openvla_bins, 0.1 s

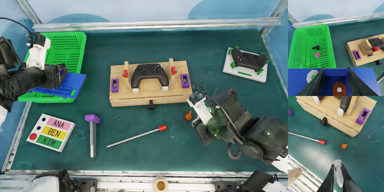R 180 89 593, -25 2 97, 83 -51 23, 15. L -283 -85 583, 19 -33 93, 98 16 -14, 52. Camera 708, -5 -47 -88

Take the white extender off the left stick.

129 134 139 128 128 128 31 128 128 128 128 128 128 129
